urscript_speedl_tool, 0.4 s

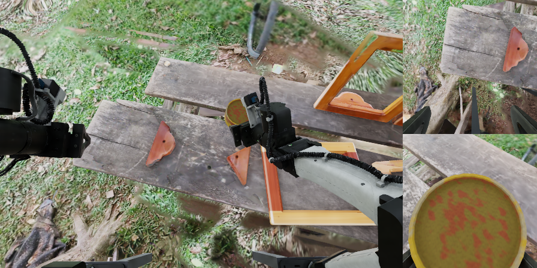R 140 612 335, -30 66 69, 92 -1 40, 92. L -307 444 201, -1 92 39, 100 3 -6, 93. Camera 699, 0 90 44, 100 0 0

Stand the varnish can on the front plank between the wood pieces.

speedl(in_tool([-0.027, -0.232, -0.028, 0.37, 0.00, -0.32]), a=5) # right
rq_move(44) # right
speedl(in_tool([0.000, 0.000, 0.000, 0.00, 0.00, 0.00]), a=5) # left
rq_move(1) # left
